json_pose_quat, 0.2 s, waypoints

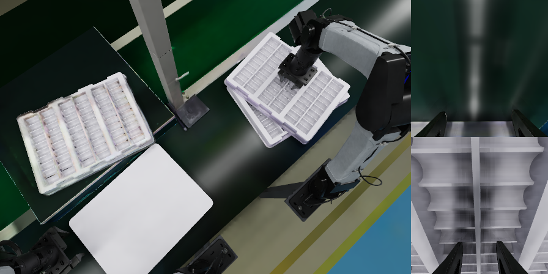R 334 -348 49, -2 1 -100, -96 -29 2, 41. L 264 500 19, 2 -15 -99, 98 21 -2, 77. Camera 169 97 733, 22 -14 -96, -54 -84 0
{"right": {"position": [0.334, -0.348, 0.049], "rotation": [0.003, 0.803, -0.595, -0.012], "gripper": 0.041}, "left": {"position": [0.264, 0.500, 0.019], "rotation": [0.055, 0.627, 0.775, -0.054], "gripper": 0.077}}

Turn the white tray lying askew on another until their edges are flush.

{"right": {"gripper": 0.036}, "left": {"position": [0.264, 0.499, 0.020], "rotation": [0.054, 0.630, 0.773, -0.054], "gripper": 0.076}}
